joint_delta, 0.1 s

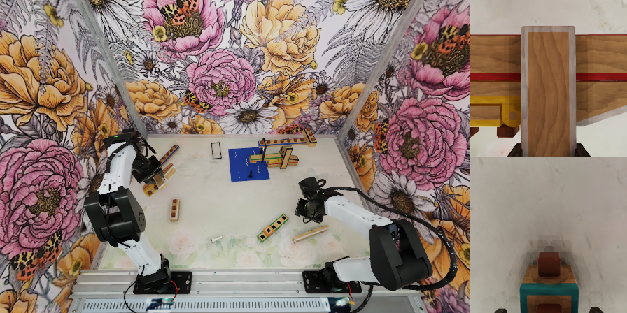R joints 16 79 40 -37 9 36, 252 -261 28, 26 -9 -96, -37 -93 -2, 55. L joints 15 102 96 -80 13 -27, 340 357 169, 13 -21 -97, 65 -72 24, 31. Camera -124 54 866, 64 -1 -77, -1 -100 1

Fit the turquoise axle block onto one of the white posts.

R500512501503499499499 L500500500500500500469
